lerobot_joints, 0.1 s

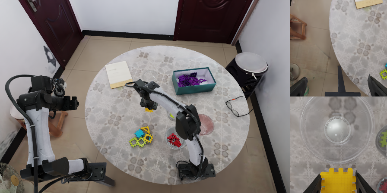R joints 39 121 110 -72 12 55, 361 -61 129, 22 -8 -97, -29 -96 1, 50. L joints 13 77 99 -85 7 10, 271 356 319, 47 -1 -88, 3 -100 3, 92. Camera -136 -34 980, 56 0 -83, -2 -100 -2
{"right_j1.pos": 38.8, "right_j2.pos": 120.9, "right_j3.pos": 109.7, "right_j4.pos": -72.2, "right_j5.pos": 11.9, "right_j6.pos": 54.9, "right_grip.pos": 55, "left_j1.pos": 13.3, "left_j2.pos": 77.1, "left_j3.pos": 99.4, "left_j4.pos": -85.3, "left_j5.pos": 7.4, "left_j6.pos": 10.3, "left_grip.pos": 100}

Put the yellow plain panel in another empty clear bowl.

{"right_j1.pos": 33.6, "right_j2.pos": 126.9, "right_j3.pos": 118.5, "right_j4.pos": -74.3, "right_j5.pos": 7.1, "right_j6.pos": 35.3, "right_grip.pos": 41, "left_j1.pos": 13.3, "left_j2.pos": 77.1, "left_j3.pos": 99.4, "left_j4.pos": -85.3, "left_j5.pos": 7.4, "left_j6.pos": 10.3, "left_grip.pos": 100}
